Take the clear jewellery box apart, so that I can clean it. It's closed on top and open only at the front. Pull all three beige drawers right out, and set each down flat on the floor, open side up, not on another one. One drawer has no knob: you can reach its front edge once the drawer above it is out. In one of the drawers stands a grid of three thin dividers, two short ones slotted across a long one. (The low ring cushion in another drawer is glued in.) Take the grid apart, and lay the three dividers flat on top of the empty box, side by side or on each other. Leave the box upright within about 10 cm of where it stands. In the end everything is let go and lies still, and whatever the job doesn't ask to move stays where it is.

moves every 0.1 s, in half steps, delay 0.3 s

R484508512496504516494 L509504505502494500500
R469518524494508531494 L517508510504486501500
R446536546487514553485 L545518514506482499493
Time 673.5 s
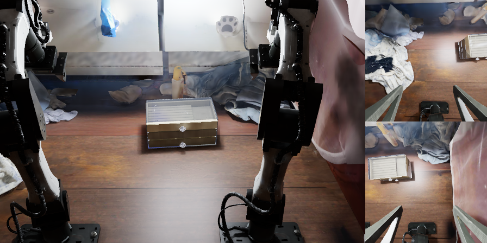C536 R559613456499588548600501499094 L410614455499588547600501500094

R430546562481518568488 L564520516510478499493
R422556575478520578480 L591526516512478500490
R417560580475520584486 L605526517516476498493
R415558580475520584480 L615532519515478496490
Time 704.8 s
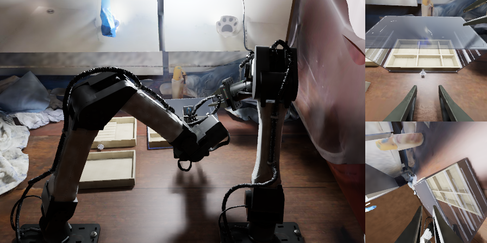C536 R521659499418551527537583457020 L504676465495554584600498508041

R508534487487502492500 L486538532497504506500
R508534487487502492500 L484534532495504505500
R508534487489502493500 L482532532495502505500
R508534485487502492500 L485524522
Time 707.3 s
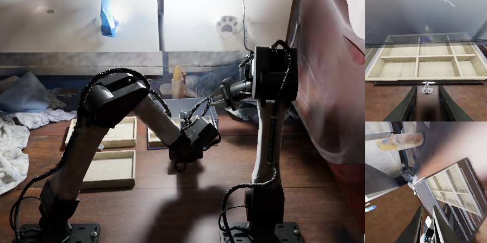C536 R521659499418551527537583457020 L501687475493556583600502507041

R508534487487502492500 L500498500500500498460
R508534487487502492500 L500498500500500498460
R508534487487502492500 L502498500500500498482
R508534487489502493500 L502498500500500498482
R508534487489502493500 L500498500500500498482
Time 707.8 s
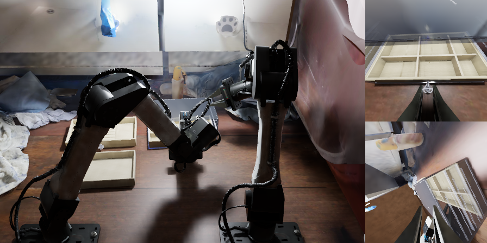C536 R521659499418551527537583457020 L501687475493556583600502507019

R508534487487502492500
R508534487487502492500
R508534487487502492500
R508534487487502492500 L498498500500498500490
R508534487487502492500 L496498483500496500490
R508534487489502493500 L494496467500494500490
R508534487487502492500 L493496441500492500490
R508534487487502492500 L490496420500492500490
R508534487487502492500 L489494396498492502490
R508534487489502493500 L487494383498492504490
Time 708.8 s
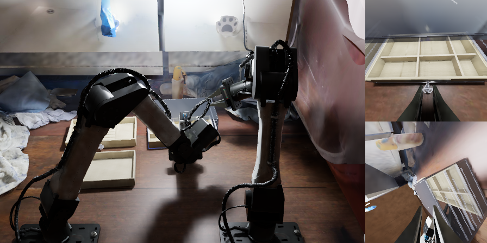C536 R521659499418551527537583457020 L501687473493555583600501508019

R508534487489502493500 L485492377497494506490
R508534487487502492500 L481492377499494508490
R508534487487502492500 L481488383499494510490
R508534487487502492500 L482486389501494510490
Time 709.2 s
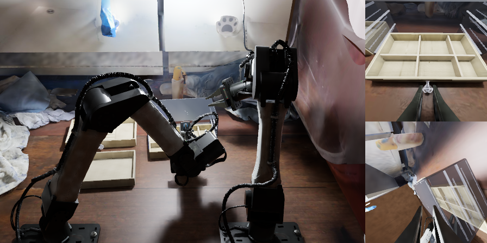C536 R521659499418551527537583457020 L503688457494555583600497509019

R508534487487502492500 L484488403501496510490
R508534487487502492500 L489490414499498510490
R508534487487502492500 L490492432501498510490
R508534487487502492500 L495494445500500512490
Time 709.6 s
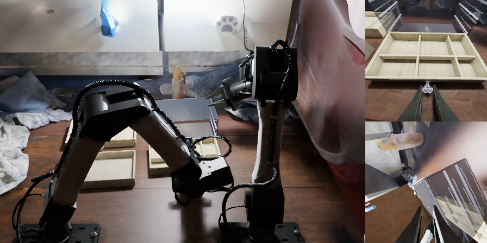C536 R521659499418551527537583457020 L504688439495556583600496509019

R508536485487502492500 L496494465502500512490
R508536483485502492500 L498494484502502512490
R509522475483502492500 L495492491504502513522
R508510469481502492500 L495492495504502513522
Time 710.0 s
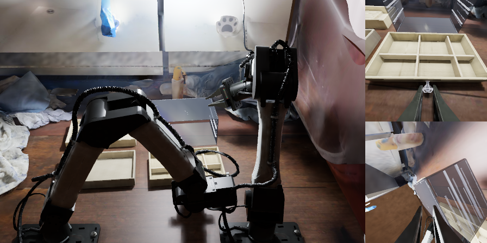C536 R521659499418551527537583457020 L505688430496557582600496508019

R512480457483500492500 L491490495504500515518
R515450447483500492500 L487490494504500517500
R523446416487498488500 L484478484504500519500
R528444393498496486500 L481466471503500521500
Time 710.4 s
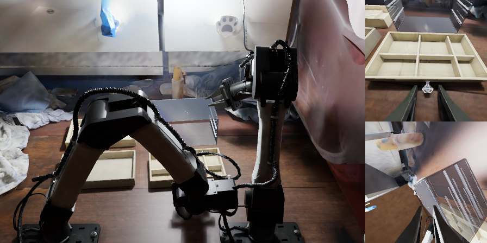C536 R521659499418551527537582457020 L505688430495557582599495509039

R551456398514488468500 L490444465499504520500
R573464417529478449500 L494424465497506520500
R587470449540472439500 L492424481478510515500
R594480456541470435500 L491424495458512511500
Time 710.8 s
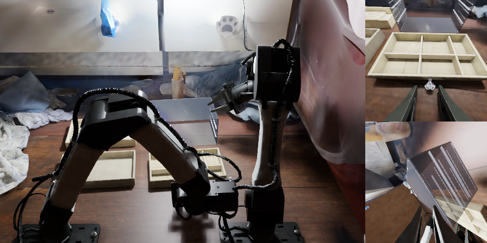C536 R524659485423561520545574450020 L504686427493557582600498509039

R596482458541470433506 L485432506438512508495
R598480462541470433506 L476446515424512509495
R593476463539470434506 L471458519420512508493
R591472467538472436500 L470460516421512506495
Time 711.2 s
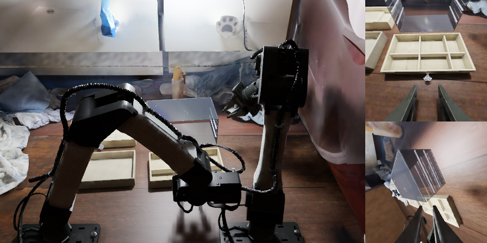C536 R538660479443579523572562468022 L505678426496569572600498507038

R572470471532480452500 L475458519439510504495
R553468477529486465500 L481454524458506501500
R533464496527492479500 L485462504473508503500
R519462508524494487500 L489470491483508504500
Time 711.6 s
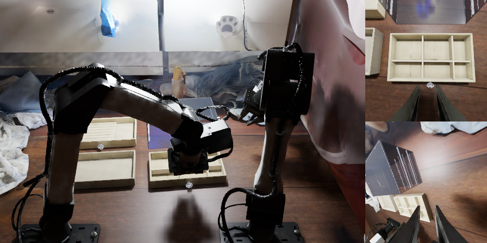C536 R550662471465590525590540483027 L502673435497590543599498511030

R512458516523496493500 L490478481489510507500
R510458517521498495500 L492476483493508507500
R508458515521498497500 L494476487495508505500
R506458515521498497500 L493474489497506506500
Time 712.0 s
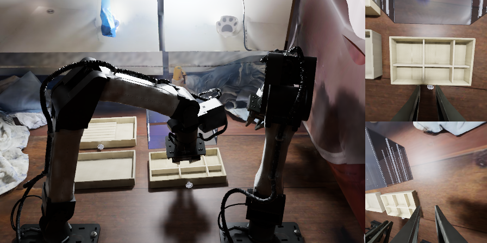C536 R553663469471592527593534487027 L501672437498594535599498511029

R504460513518498498500 L493480491498504504500
R503472510512498500500 L491484493
R499486508506500501500 L493490493
R497494506 L497490496
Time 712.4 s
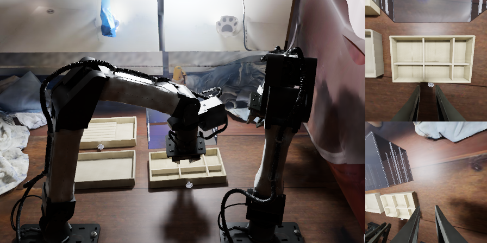C536 R554659470472591532594532490027 L501670437498594533600499509029

R497494506 L500492498
R497494506 L502496500
R497494506
R498494504
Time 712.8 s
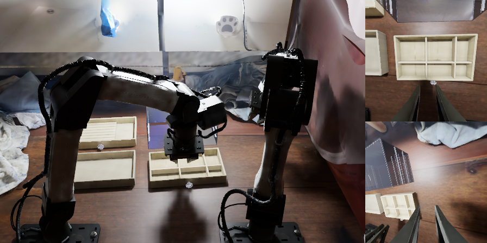C536 R554658470473590534594532491028 L500669436496595532600501509029

R498494504
R498496504
hold
hold
hold
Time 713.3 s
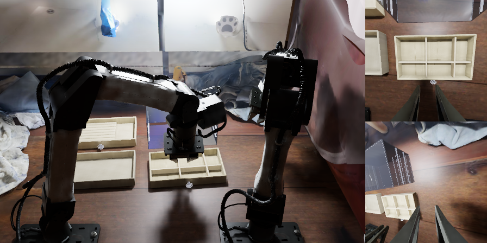C536 R554658470472590534594532491028 L500669436497595532600500509029

hold
L508508517504502499500
L512516532507506495500
L509534558509506495500
L502554579509504495500
L487574587508498501500
L482588580505498505500
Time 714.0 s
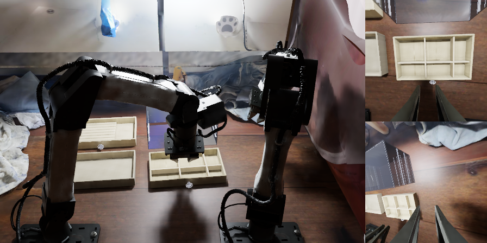C536 R554658471472590535594533491028 L501669437499594533600499506029

L485594555503498508500
L487590537501498508500
L486584518499498508500
L481582510497498510500
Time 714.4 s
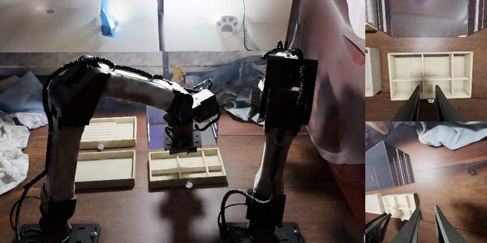C536 R554658471472590535594533491028 L500675449501593537600496507029

L479568507497498510500
L481556508497498510500
L483544508499498508500
L483542508499496508500
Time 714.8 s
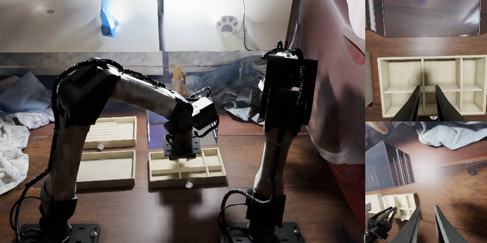C536 R554658471472590535594533491028 L499682450500593536600497507029

L481544506499496508500
L481544506497496508500
L481538506497496508500
L487522506
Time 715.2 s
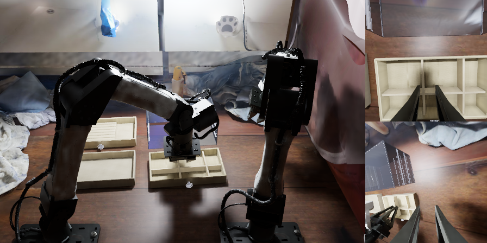C536 R554658471472590535594533491028 L500683450500593537600497507029

L496506503
hold
hold
hold
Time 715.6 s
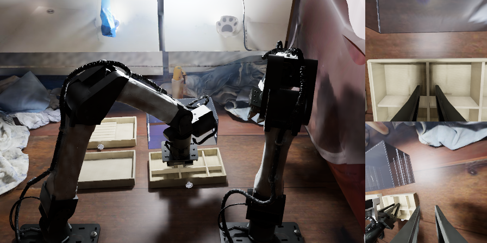C536 R554658471472590535594533491028 L497688451497594535600500508029

hold
L496498498500500502472
L495500495499500504472
L491484493497502506490
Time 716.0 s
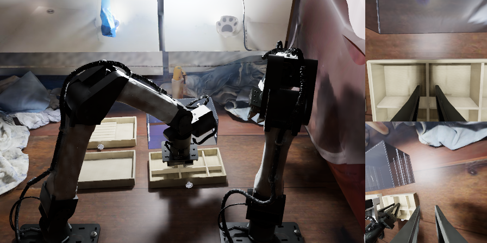C536 R554658471472590535594533491028 L497688451497593535600500509029

L487470490497502508500
L483446492497504510500
L483422494498506512500
L494388503508526517498
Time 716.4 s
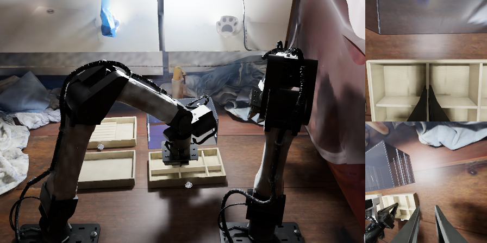C536 R554658471472590535594533491028 L497687451497593536600500509003

L498362512517542522498
L508348517526560530498
L516344518532572532498
L521356523534578535498
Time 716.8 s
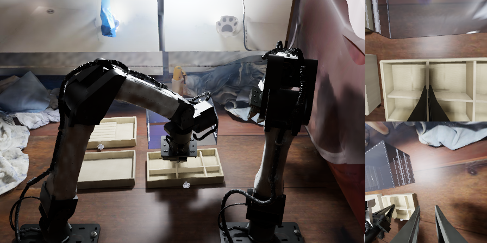C536 R554658471472590535594533491028 L495681452492593536600507503003

L522368531534580535498
L526386552536578533498
L534398567538580531498
L538414585543580528498
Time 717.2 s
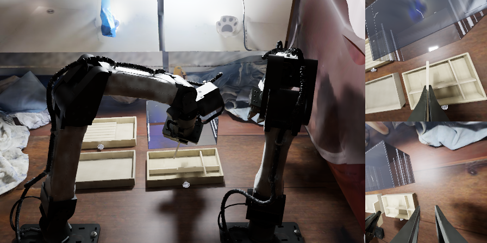C536 R554658471472590535594533491028 L499663456494585552591525468003

L537422604545580524498
L530434611545578524498
L531442609545580524498
L537446604543582524498
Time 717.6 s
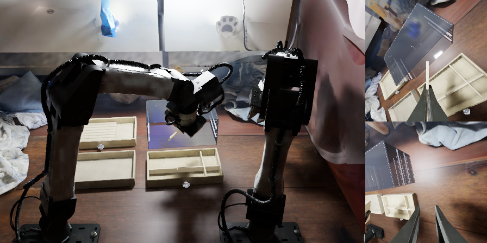C536 R554658471472590535594533491028 L502657466502577564566547441003

L544448598541586523498
L544452598542582521498
L542464596540580519498
L538488581530562514498
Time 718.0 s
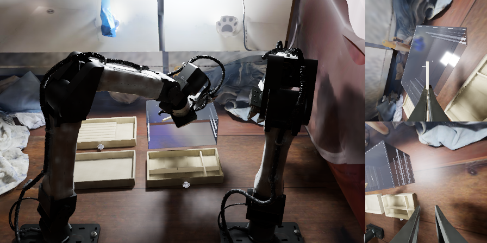C536 R554658471472590535594533491028 L500656482512568572533566432003

L532508565521546507498
L531520540510530499498
L527524526505518493498
L527510513503512488498
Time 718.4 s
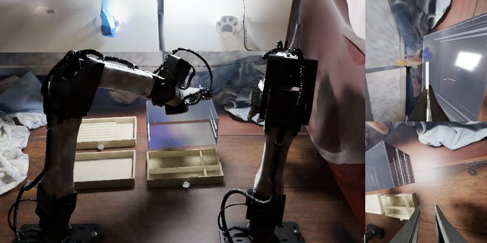C536 R554658471472590535594533491028 L499656496523562575506576436003

L527498509505510489498
L525488507503510488498
L523488507503508488498
L524488505503508488498
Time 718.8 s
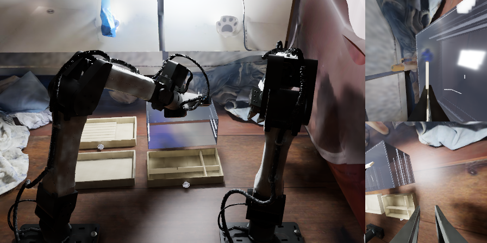C536 R554658471472590535594533491028 L500661498524562574502576436003

L524488505503508488498
L522490505503508488498
L516490504503506492498
L508494503
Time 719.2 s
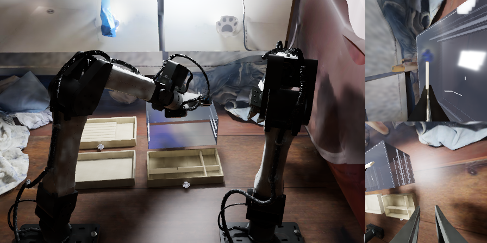C536 R554658471472590535594533491028 L501661498526561575502577436003

L502496502
hold
hold
hold
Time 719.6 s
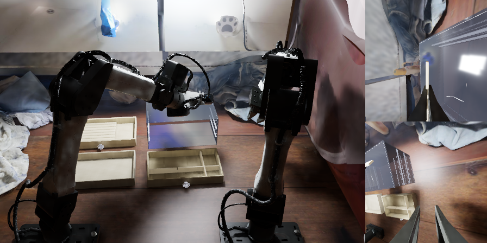C536 R554658471472590535594533491028 L503660499531559574503578437003

hold
L500506500
L500512502
L498512500500498500514
L498510498500498500508
L496504498
L494504497
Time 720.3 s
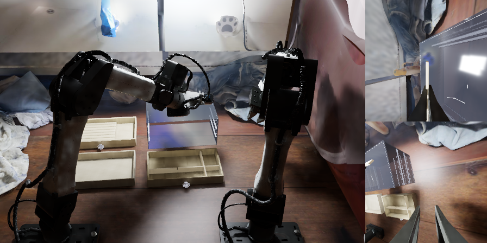C536 R554658471472590535594533491028 L503661499531559574503578437005

L496500485
L498498471498496500500
L494496453
L488492438496496503500
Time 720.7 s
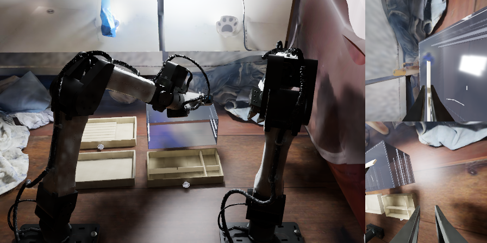C536 R554658471472590535594533491028 L503661499531559575503578438010

R502500500 L477480414491496505500
R504500502 L464468403488496502500
R495504493501502494500 L429466394479490493500
R484508484501504490500 L401466395470482484500
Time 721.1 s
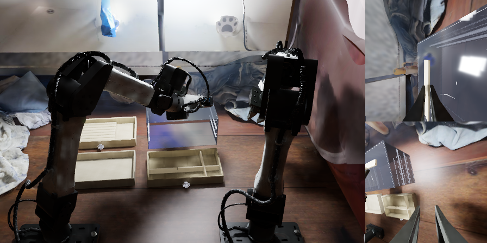C536 R554658471472590535594533491028 L503661494532558575504578438010

R463518459501504480500 L382472396465476475505
R442524434501504474500 L371484401461474473505
R424526416502504468500 L368498400457476472505
R419526411505506464500 L372506395455478474500
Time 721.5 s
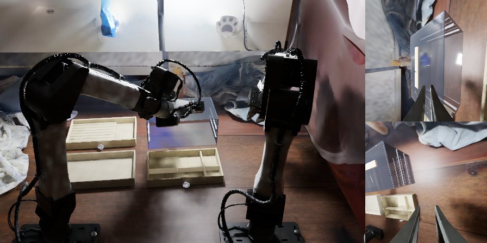C536 R551659470474590534595530491028 L491657479532564570510571431012

R419530411505506464500 L377506392455480474500
R424532414507508465500 L381504390455482472500
R437530425508508469500 L392504400461484475505
R444530432508506471500 L407504408465486477505
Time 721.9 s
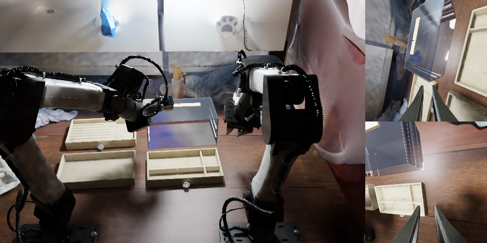C536 R532663454483593531598518500028 L469655467531570564530557423016

R462524449507504477500 L432506429474488483500
R473520458506500483500 L448504447481490488500
R499518476504504486500 L475506459485496492500
R518518488504508486500 L490506465489502495500
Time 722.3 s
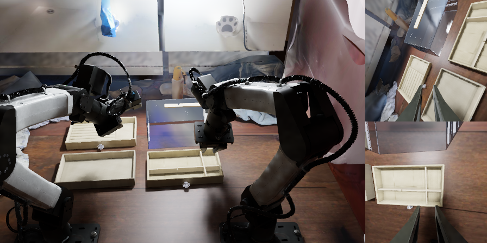C536 R515667442491594531599506510028 L451653458532573560546544423021

R527516495502510488500 L502506468490504497500
R529516496502508488500 L502502470492504497500
R527516495502506488500 L502502472494504499500
R527516495502506488500 L501502474494504499500
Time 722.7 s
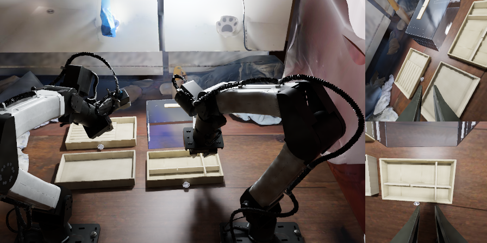C536 R512667439492594533599505511028 L447653457532574559550539423021

R521512497501504490500 L501502478
R514506500501504494500 L500504484
R508502501 L499506490
R504502499 L501504496
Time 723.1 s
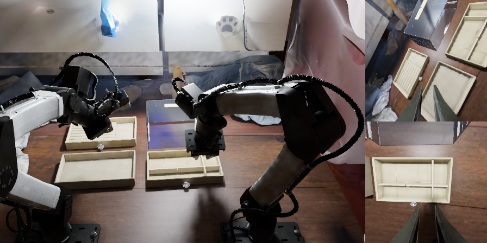C536 R514669439496594533600501509028 L447653454534575557549538422021

hold
hold
L500496502
L500498502
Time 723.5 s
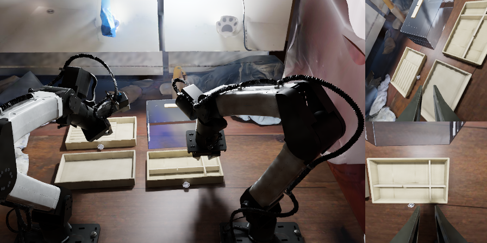C536 R515669439498594534600500508028 L447654453534576555548536420021

L500498502
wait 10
R494504517504496502500
R485510536509492505500
R486526559511490505500
R485536583515490508500
R485540587515490510500
R483540583515490510500
R480536562515492510500
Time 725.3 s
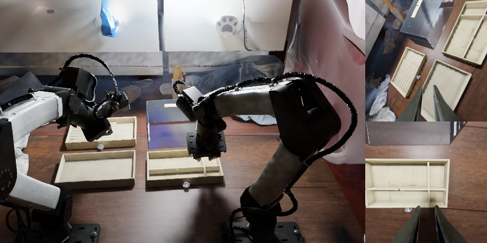C536 R516673442499594533600498508028 L447654453534576555548536420021

R480534548513494510500
R484532528509494509500
R490532519505496507500
R488518515505494507500
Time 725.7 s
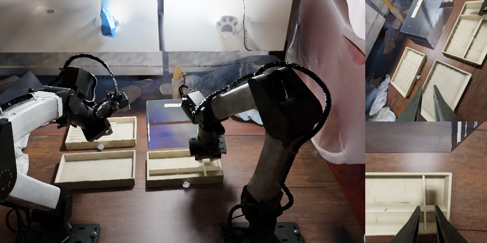C536 R517683451500594535600497508028 L447654453534576555548536420021

R486506516505494507500
R488502513503494506500
R489502511503494506500
R489500511503496506500
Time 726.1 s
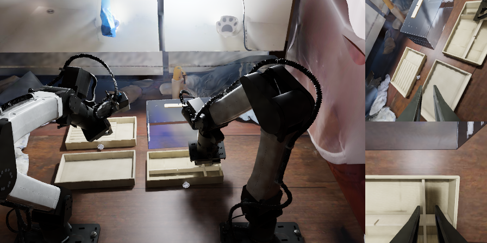C536 R517687452500594535600497508028 L447654453534576555548536420021

R489500511503496506500
R491500509503496504500
R493498507
R495498505
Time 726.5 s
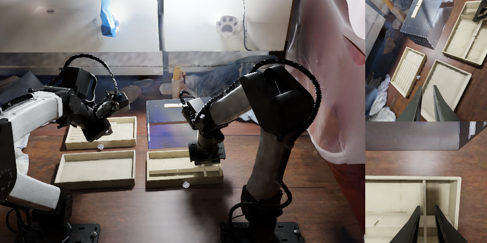C536 R517687452498594535600498509028 L447654453534576555548536420021

R498498504
hold
hold
hold
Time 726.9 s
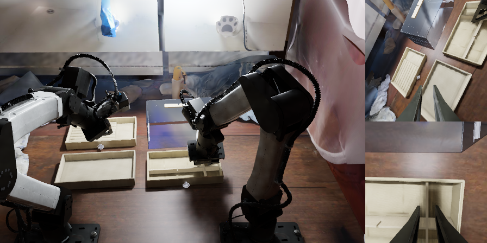C536 R516687453496593536599500511028 L447654453534576556548537421021

hold
R502500498498500500472
R502500496498500500472
R503494494496500498490
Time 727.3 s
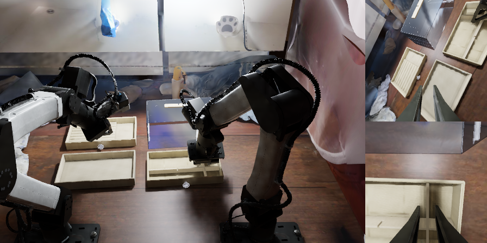C536 R516687453496593537599500511028 L447654453534576556548537421021

R503488492
R503482492
R503476492
R505468491494500497498
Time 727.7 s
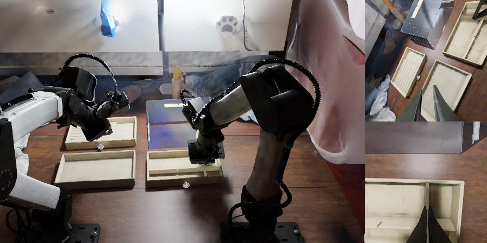C536 R516687453496593537599500510003 L447654453534576556548537421021

R508460487493500495498
R507434491497496496498
R507410495499494494498
R497388506512472485498
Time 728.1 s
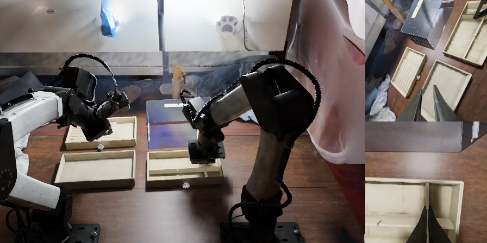C536 R517686452497594534599499510003 L447654453534576556548537421021

R490380513523452477498
R486380514532438468498
R482380514539430465498
R476384529543430465498
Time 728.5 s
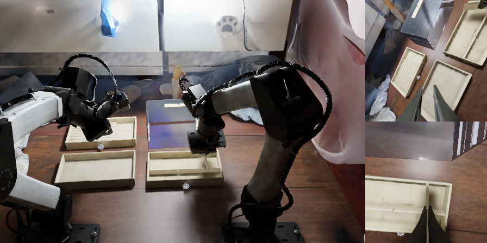C536 R516673454496592538598496520003 L447654453534576556548537421021

R471388541547428466498
R467404556551428466498
R459416567554428471498
R455426581558428473498
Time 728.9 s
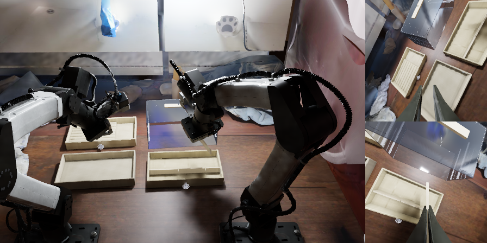C536 R511659456492585551583478550003 L447654453534576556548537421021

R450434590560426475498
R452452591556426475498
R450472588552426472498
R447482582548424472498
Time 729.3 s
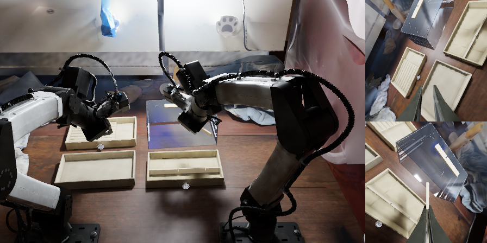C536 R506652465484575565556453568003 L447654453534576556548537421021

R445478582550422474498
R447476580549426476498
R450476578549430478498
R457480571540446487498
